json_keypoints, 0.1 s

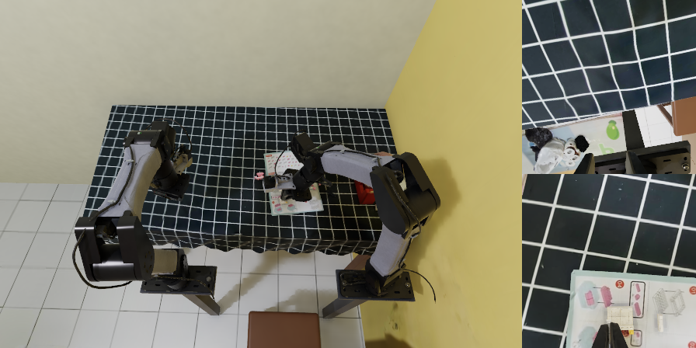R 252 -24 47, -10 46 -88, 98 21 0, 3. L 201 293 137, -1 0 -100, -25 -97 0, 25. Camera -174 30 879, 52 2 -85, 3 -100 -1
{"right": {"points": [263.6, -79.0, 153.1, 240.6, -26.7, 47.0, 263.0, -22.0, 46.9]}, "left": {"points": [201.9, 292.4, 257.0, 195.1, 270.7, 137.0, 206.6, 314.7, 137.0]}}

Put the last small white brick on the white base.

{"right": {"points": [263.9, -78.2, 140.2, 240.4, -26.6, 33.9, 261.2, -22.2, 33.6]}, "left": {"points": [202.0, 292.2, 257.0, 195.0, 270.1, 137.0, 206.7, 314.7, 137.0]}}
